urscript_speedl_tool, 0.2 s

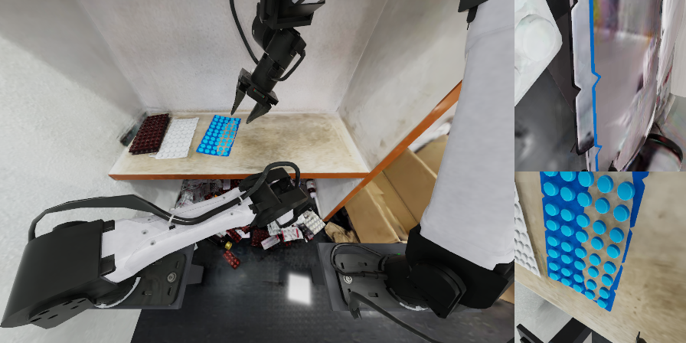R -44 233 357, -57 81 -14, 82 58 1, 43. L 180 668 333, 30 58 76, 23 -82 53, 8. Camera 688, -1 81 58, 100 1 0

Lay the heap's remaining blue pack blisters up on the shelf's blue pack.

speedl(in_tool([0.000, 0.000, 0.000, 0.00, 0.00, 0.00]), a=5) # right
rq_move(137) # right
speedl(in_tool([-0.008, -0.020, -0.032, -0.06, -0.10, 0.04]), a=5) # left
rq_move(243) # left
